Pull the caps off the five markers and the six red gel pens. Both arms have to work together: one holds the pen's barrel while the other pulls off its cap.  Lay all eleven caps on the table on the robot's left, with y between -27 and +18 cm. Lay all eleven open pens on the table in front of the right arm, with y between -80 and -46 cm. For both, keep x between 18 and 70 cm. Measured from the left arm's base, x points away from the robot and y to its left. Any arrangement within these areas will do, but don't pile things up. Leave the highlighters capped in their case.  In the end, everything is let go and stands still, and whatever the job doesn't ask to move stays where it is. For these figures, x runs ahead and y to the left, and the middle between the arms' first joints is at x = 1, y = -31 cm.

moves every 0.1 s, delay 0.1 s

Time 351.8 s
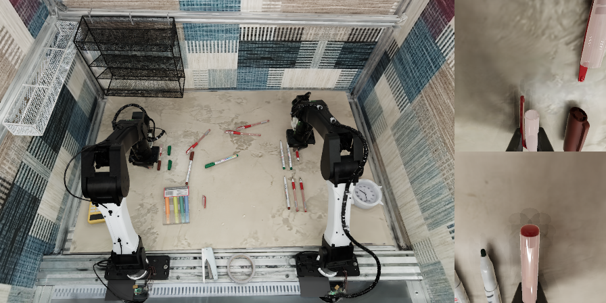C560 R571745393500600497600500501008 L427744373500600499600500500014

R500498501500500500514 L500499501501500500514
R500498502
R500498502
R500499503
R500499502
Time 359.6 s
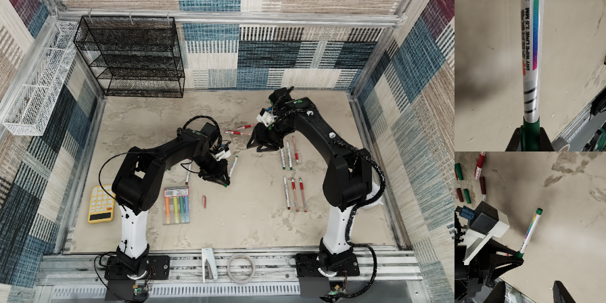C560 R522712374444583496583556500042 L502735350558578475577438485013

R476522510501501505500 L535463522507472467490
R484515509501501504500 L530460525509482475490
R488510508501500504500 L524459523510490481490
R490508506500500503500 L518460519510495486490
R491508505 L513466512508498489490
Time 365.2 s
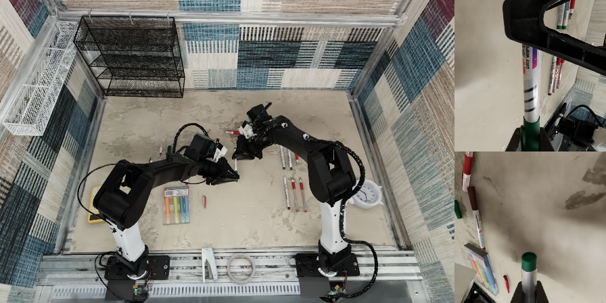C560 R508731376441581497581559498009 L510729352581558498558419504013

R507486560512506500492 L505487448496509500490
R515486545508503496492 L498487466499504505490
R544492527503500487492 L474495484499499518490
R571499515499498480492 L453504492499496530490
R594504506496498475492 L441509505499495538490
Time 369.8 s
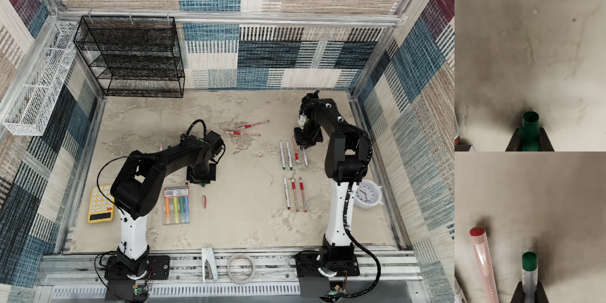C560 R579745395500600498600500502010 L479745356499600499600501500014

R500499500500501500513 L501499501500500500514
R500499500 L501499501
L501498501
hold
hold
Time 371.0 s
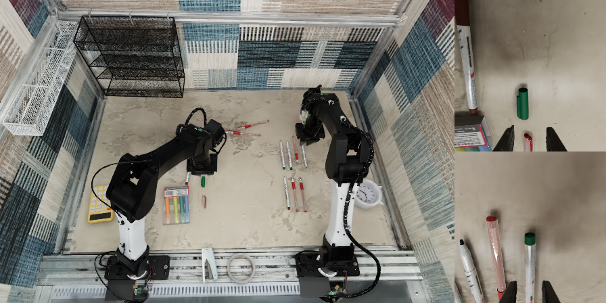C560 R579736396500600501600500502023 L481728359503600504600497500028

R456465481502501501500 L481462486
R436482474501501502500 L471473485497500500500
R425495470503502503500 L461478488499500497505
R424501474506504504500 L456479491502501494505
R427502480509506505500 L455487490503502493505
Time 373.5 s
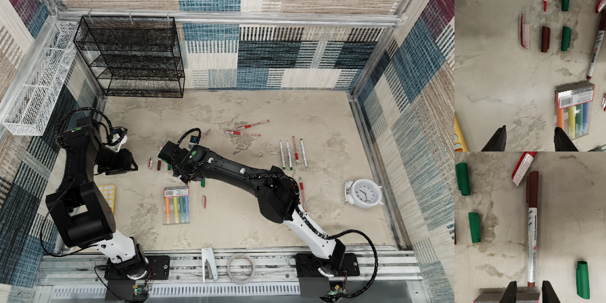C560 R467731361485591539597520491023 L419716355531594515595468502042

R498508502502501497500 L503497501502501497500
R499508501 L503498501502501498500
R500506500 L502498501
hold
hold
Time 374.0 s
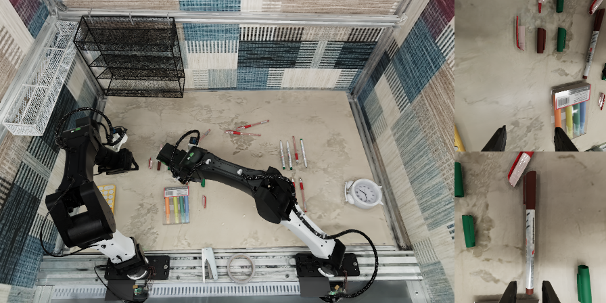C560 R467734362488591540598518490023 L420715356534593516594466501042

hold
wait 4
R498506502500499501500
R496512503
R494522505
R494531507500498500500
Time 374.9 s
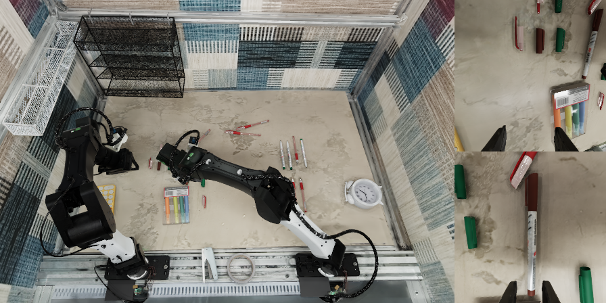C560 R466734362487590541598519490023 L420715356534593516594465501042

R496532507
R498528507
R499520507
R499513507
R500511505
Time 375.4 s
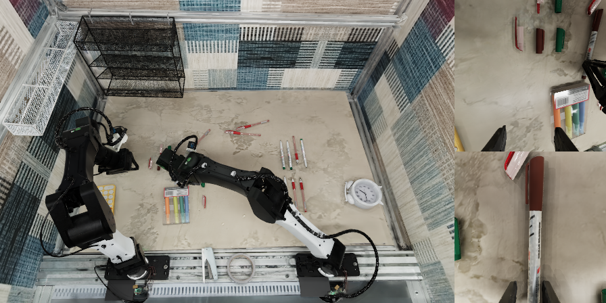C560 R464743363487590541598518491023 L420715356534593516594466500042

R501511504
R503511503
R503510503
R504509503
R503508503
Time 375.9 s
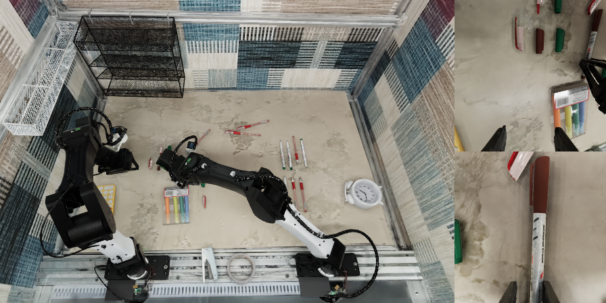C560 R463744364486590542598519491023 L420715356534593516594466500042

R503508502
R503507501
R501505500
R502505499
R502505499
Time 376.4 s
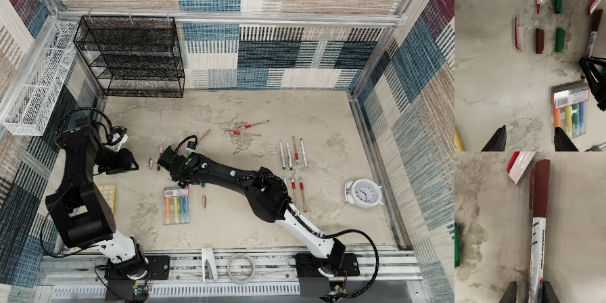C560 R463744365486590542598519492023 L420715356534593516594466500042

R502505499
R503503499498500500477
R503502499498500500477
R502501498498500500491
R503501497498500499492
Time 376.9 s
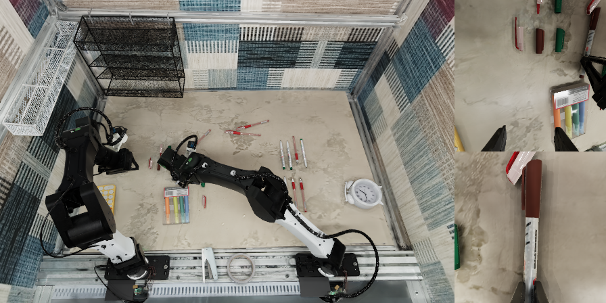C560 R463745365485589542598520492009 L420715356534593516594466500042

R501486498500500502492 L509501502499500497500
R499470500502500504492 L517500505499500495500
R498449501504500507492 L539500511498501489500
R496428502506500511492 L559499517497501484500
R506417500506500511492 L574499522496501480500
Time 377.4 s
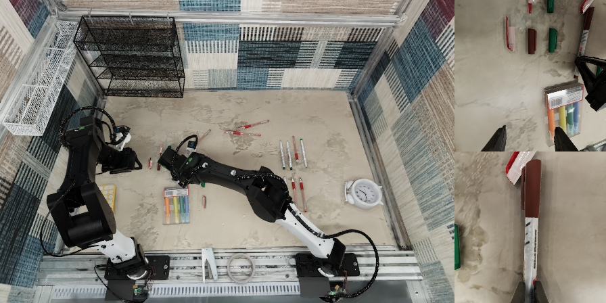C560 R463743365485589542598520492009 L426714356537592515593463500042

R515413498506500510492 L578499526495500478500
R538433493504499511492 L577499529494499477500
R556457489502498512492 L577496532495498477500
R568478487500497515492 L578493534497498476500
R559480493502496521492 L579492533497499476500
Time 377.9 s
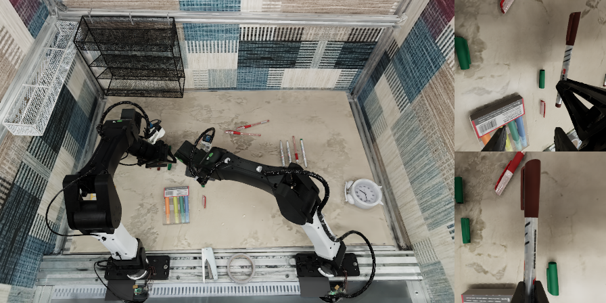C560 R480729361480588542596525492009 L455715362557582506582443499042

R547477496504494526492 L580492534497499476500
R540474496506493529492 L580492534497500476500
R530472497507492529492 L579497532498500477500
R522472498507491528492 L579501529498501477500
R507470502507491525492 L569508524499500482500
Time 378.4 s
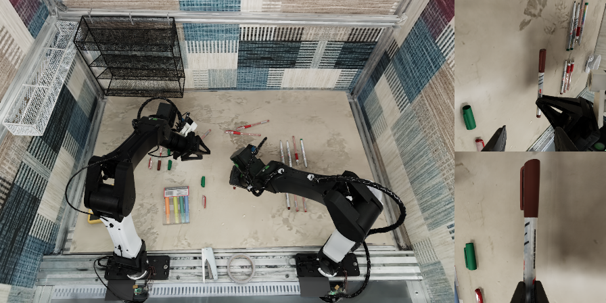C560 R511734355464585537590542490009 L485716370574567500567426502042

R498471503507491521492 L559513519500500486500
R489470504507492516492 L543510516501499490500
R485471503507494512492 L530509513501499493500
R486472503507495509492 L518507509500499495500
R488474504506497508492 L511507506500500496500
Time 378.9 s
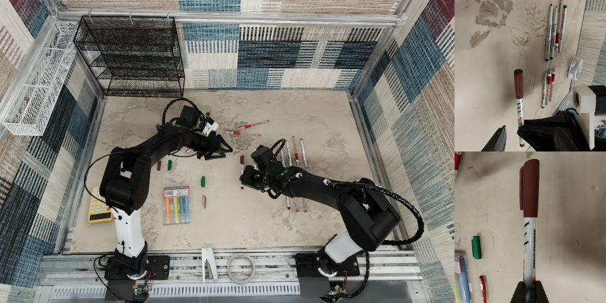C560 R515733355450579536583555494009 L503720374581558500558419502042

R490475503506498507492 L508507503500501497500
R491476504506498506492 L507508502
R492479504505499505492 L507508501
R494486502503499503492 L506508500
R495493501 L506507500
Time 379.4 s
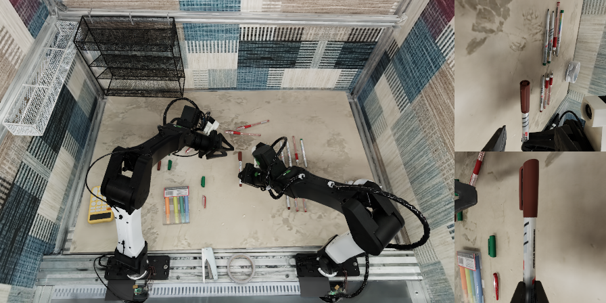C560 R513728356446575538581559498009 L504720376582557502557418502042

R496495501 L504503500
R497495502 L502500500
R498496502
R499498501
hold
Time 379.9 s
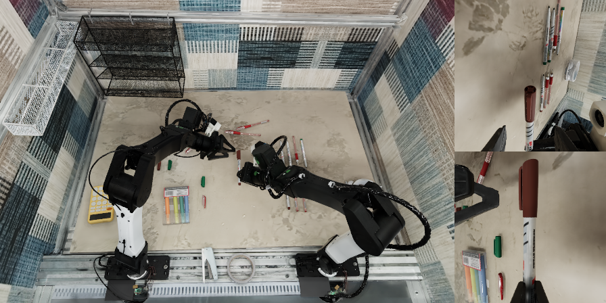C560 R512727356445574539580560499009 L505722375583556500556417502042

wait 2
L503503505
L506506508
L511510512
L515509515
L519508513
L522508510
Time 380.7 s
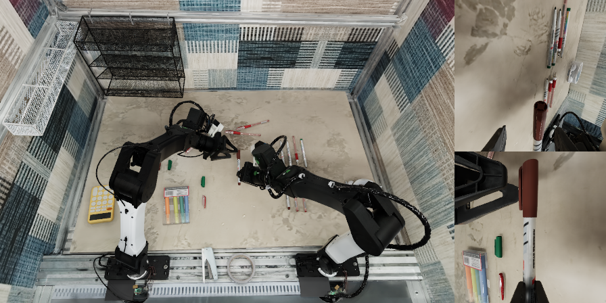C560 R512727356445574539580560499009 L508726377583556498556417503042

L520506507
L518505508502498500500
L512500510503497501500
L507497511503497501500
L503496510503497501500
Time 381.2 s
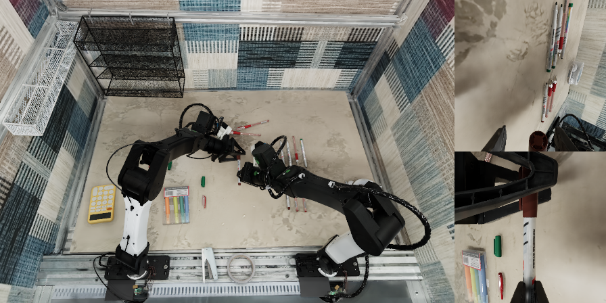C560 R512727356445574539580560499009 L515730377584555496555416503042

L502496510503497501500
L501498508503498501460
L501498507503498502460
L501498507503498502481
L500499507502498502490
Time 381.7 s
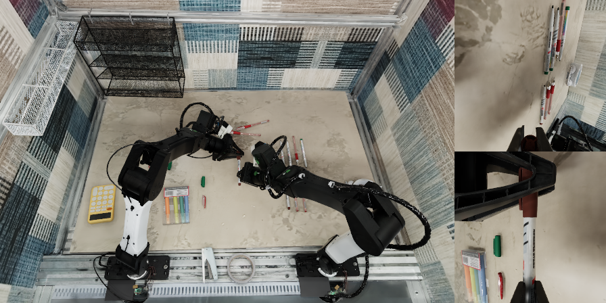C560 R512727356445574539580560499009 L515729378584555498555416503012

L500499507502498501490
L499499506502498501490
L499499505
L499499505
L498498504
L497497504
R499500496499499501492 L498497506502498500490
R499500493498498501492 L498497508502497500490
R499500485494495501492 L499497516504494500490
R499500477491493501492 L498497524507490500490
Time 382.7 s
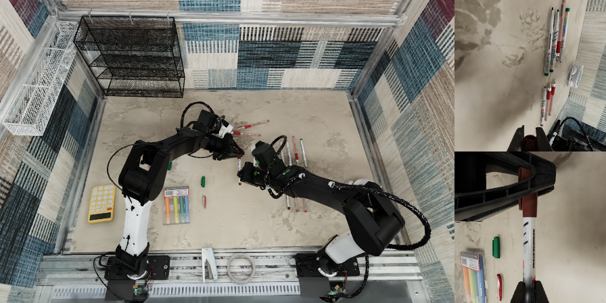C560 R513727356446574539581559499009 L516729378583555498555417502011

R499500466490492501492 L498497535508489500490
R498501456489491501492 L496498545509488500490
R496503448489491502492 L493498554509488501490
R494503449492492503492 L494498550507492500490
R507508463495498498492 L493499528502499503490
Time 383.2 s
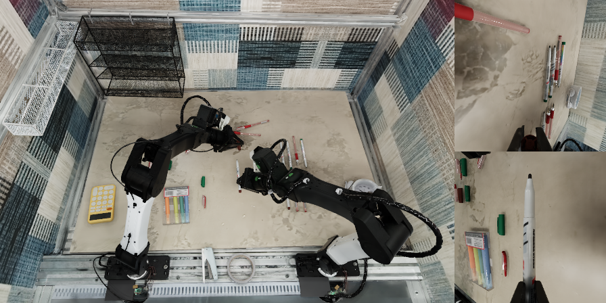C560 R511724346441575530579561502009 L515728392582556513556417503011

R517513474497502493492 L487505515498503506490
R538514484499504487492 L462510502494505514490
R555516491500505482492 L438514494492505520490
R570517498502505478492 L420517484491506525490
R578520502502504475492 L414518477489507527490
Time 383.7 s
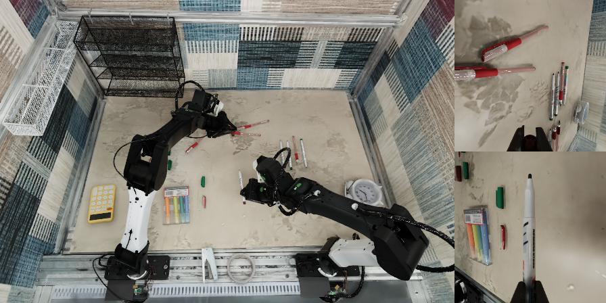C560 R517723337443577528581559502009 L506725404575564518565424501011

R580523501502502473492 L415515470489508528490
R580524498501500473492 L419510468489509527490
R579523496501499473492 L420509466489509527490
R578522495501498473492 L419506467489509527490
R576521495500498473492 L418504468488509526490
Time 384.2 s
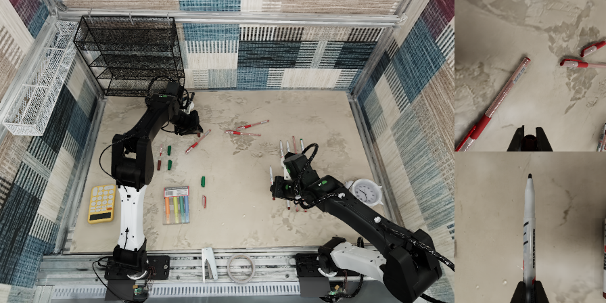C560 R543724341464586536592539499009 L472729403548587514587451504011

R576520494500497473492 L418503469488508526490
R574524494499497473492 L419506469487507526490
R573527493499496474492 L420513468486507526490
R560537492498495476492 L429525469485506524490
R549543492498495479492 L438535471485506521490
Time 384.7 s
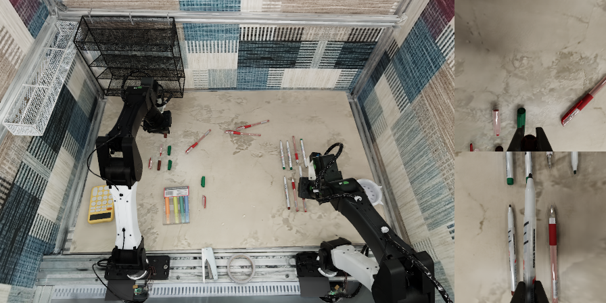C560 R570728343487591540599516496009 L440728402516598511599483505011

R531544494499494484492 L461544474487506514490
R519540499500496489492 L480549476488506508490
R512530502501497492492 L495542480490505503490
R509521503501499494492 L500531485493505500490
R509513502501500495492 L503519486494504498490
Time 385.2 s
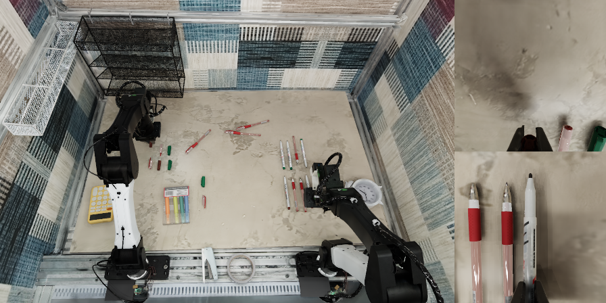C560 R577741341496592538600504501009 L426741398499600504600501504011

R508510499500500496492 L504512485494504498490
R509510495499500496492 L506509483493504497490
R509511493498501496492 L506509481492504497490
R509511492497501496492 L506510479491504497490
R508510492497501496492 L506510479491504497490
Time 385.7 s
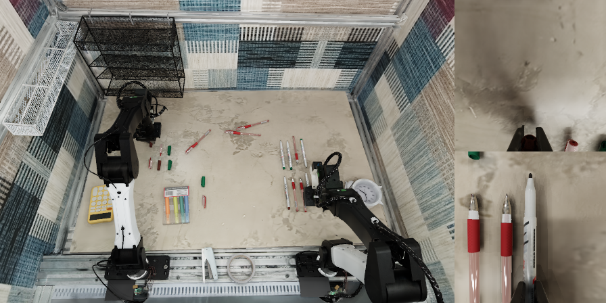C560 R578742343496591541600503502009 L425743400498600506600502503011

R507508493497501496492 L505508481492503497490
R505506495498501497492 L504504486494502497490
R503503497 L504502492496501498490
R502502499 L503500496
L502500498
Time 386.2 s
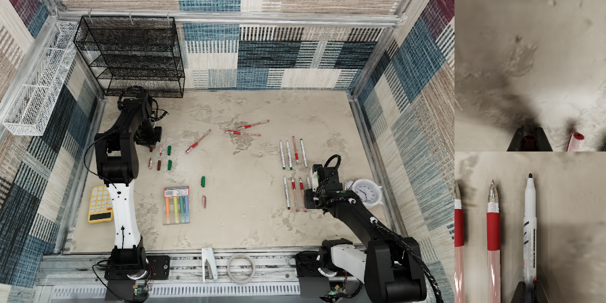C560 R579744341500592539600500501009 L426745395499600499600501500011

hold
hold
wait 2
R499499500500500501516 L500500501501500500518
R499499500500500501516 L500500502501500500518
R499499500500500501513 L500500501501500500515
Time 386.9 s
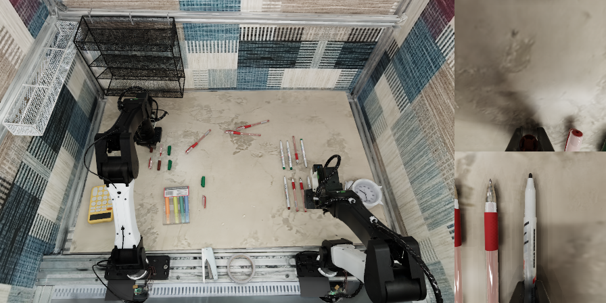C560 R580744341500592539600499501016 L426745395500600498600500500020

hold
hold
hold
hold
hold
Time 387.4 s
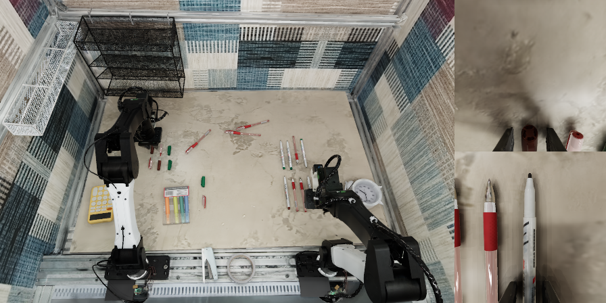C560 R580744341500592539600499501023 L426745395500600499600500500028

R500477500 L500486502502500500500
R500455500 L499473503503500500500
R500425502 L499455505506500500500
R499409500 L500438507508500500500
R498423492495499500500 L511435505508501500500
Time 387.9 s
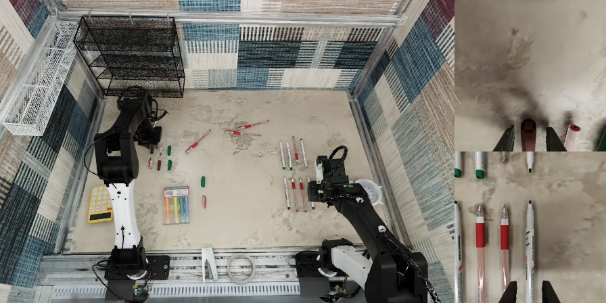C560 R580728344500590543600500500023 L426742395500600499600500500028

R497443484491499500500 L522438501507501500500
R477469491485499505508 L541461493503510500500
R458482503482499510508 L559482488500519500500
R440491518481498517509 L567498486498528501500
R434499525481500521505 L566506485498535501500
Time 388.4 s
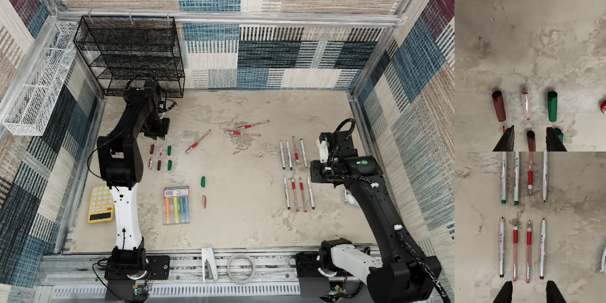C560 R572705349493592538600506504031 L439730395500600503599500488028

R433502526482501523508 L554505489499538501500
R429498528484500525505 L544506493499539501500
R427497529484499526505 L529505497499533501500
R427497530484497527500 L518506500499527501500
R434497525484496527500 L508503503500517501500
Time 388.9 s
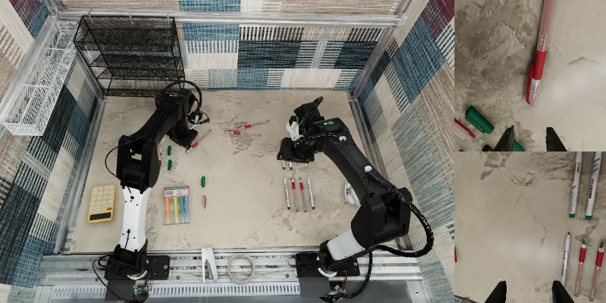C560 R547707363468593517595532502041 L461733389500600499583499445028

R440496521484494527500 L503500504501510500500
R455495512487495523500 L501497504501505500500
R465494505489495519500 L500497505
R479494498492496512500 L500497504
R486494497495498508500 L500497504
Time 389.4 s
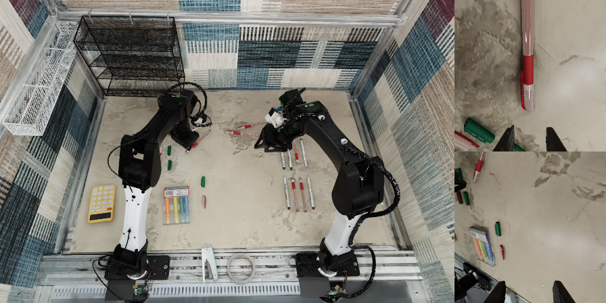C560 R530708372444583502583556500041 L462734390500600499577499436028

R491496496496499505500 L500499502
R494498496496499503500
R495499497497499502500
R496500497497499501500
R497500498
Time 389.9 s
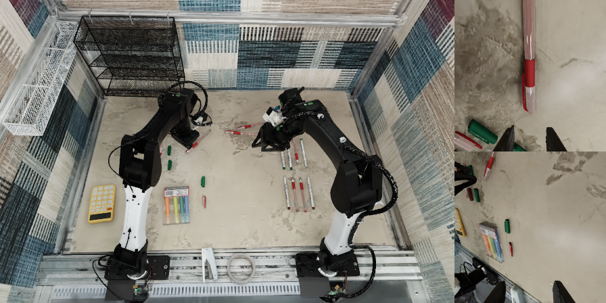C560 R527707372440580500580560500041 L462734390500600499577499436028

R497501498
R498501498
R498500498
hold
hold
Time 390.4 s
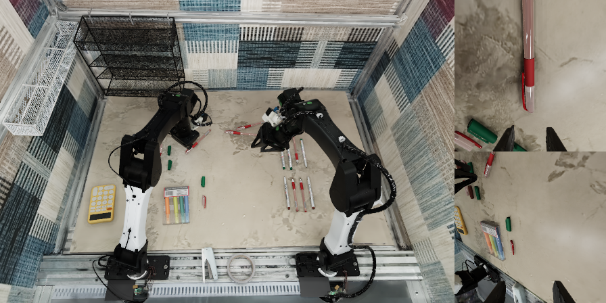C560 R527707371439580498580561500041 L462734390500600499577499436028

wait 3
L499506501
L499512502
L499521503
L500529502
L499530500
L500527500
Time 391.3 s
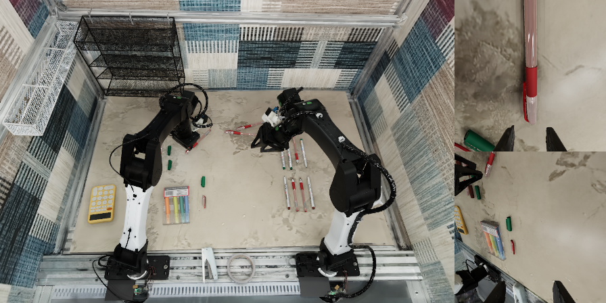C560 R527707371439580497580561499041 L462738391500600499577499436028

L500519501
L500514502
L500511501
L500511499
L499509498
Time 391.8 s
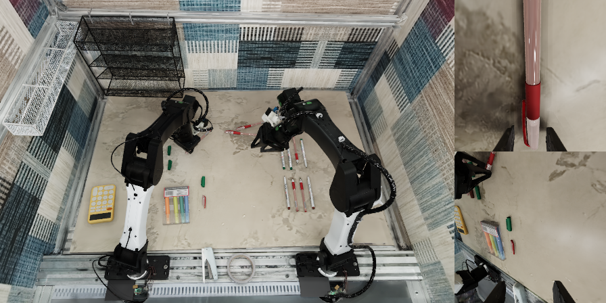C560 R527707371439580497580561499041 L463744392500600500577500436028

L499508497
L499507497
L499507496
L499507496
L499506497
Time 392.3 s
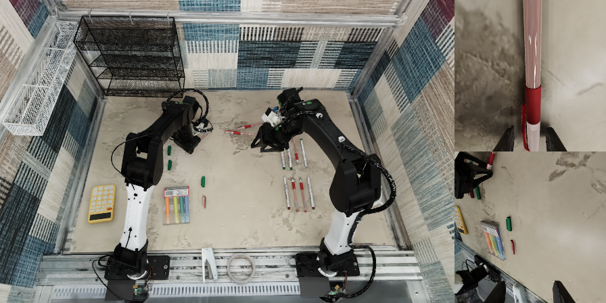C560 R527707371439580497580561499041 L462745391500600499577499436028

L499502499
L499502499
L499502498
L499502498500500501472
L499501498499500501472
L500501497499500500489
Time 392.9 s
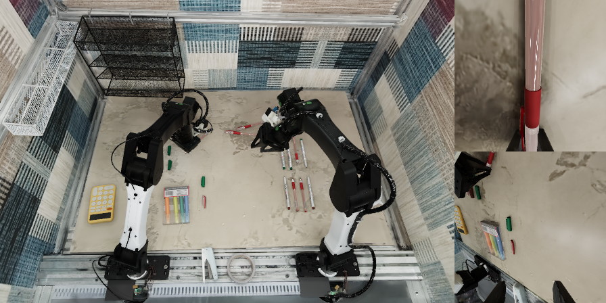C560 R527707371439580497580561499041 L462745392500600500576501436012

L500501497499500500489
L501489498500500500489
L501476500502500499490
L501458501504500498490
L501440503506500498490
L514431499507499497490
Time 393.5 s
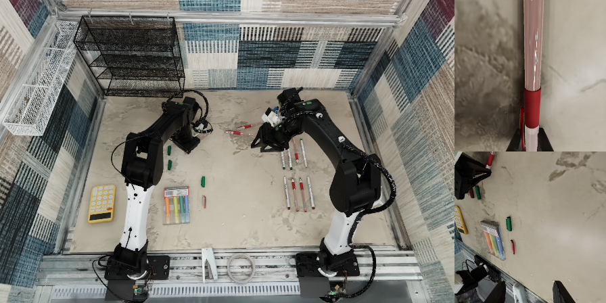C560 R527707371439580497580561499041 L462744390499600498576500436012

L525426493507498496490
L545441474500491488490
L563458457491484480490
L574474446484475470490
L576483443480469464490
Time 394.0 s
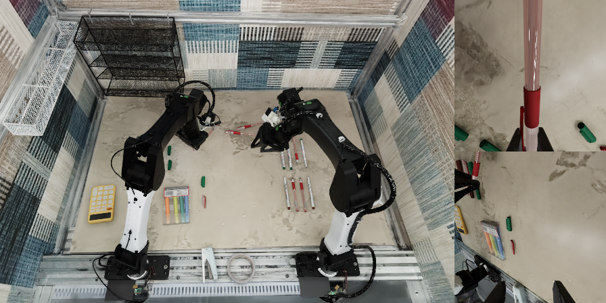C560 R527707371439580497580561499041 L475730383509600496580490441012

R493507503 L578484447481466458490
R486514506 L583478456486464454490
R475526511 L581472470493464449490
R468535514 L578467482497464446490
R472531513 L564463500502470452490
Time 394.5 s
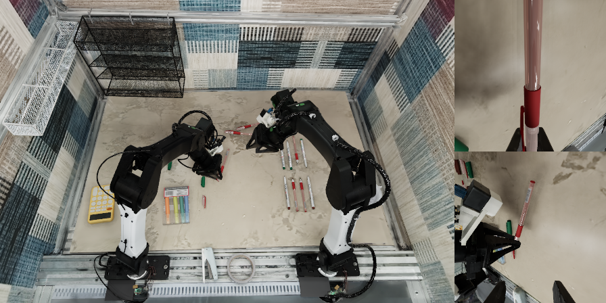C560 R521711372440580496580560500041 L496736354551584480583446486012

R480524512 L553458514506476458490
R491511508501503501500 L541455523509485468490
R498505506501503501500 L530455523510492477490
R501504503 L522457521510497484490
R502504500 L515463515509499488490
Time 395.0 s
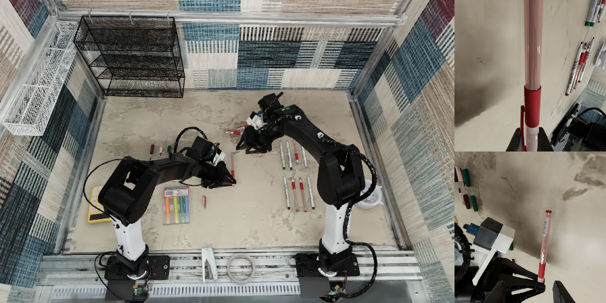C560 R514718376439579498579561500041 L508735352577563495564423508012

R502505499 L512467510508500491490
R503505498 L510469509508500492490
R503505498 L509473507507501493490
R502503499 L506482505505501495490
L504492503502501498490
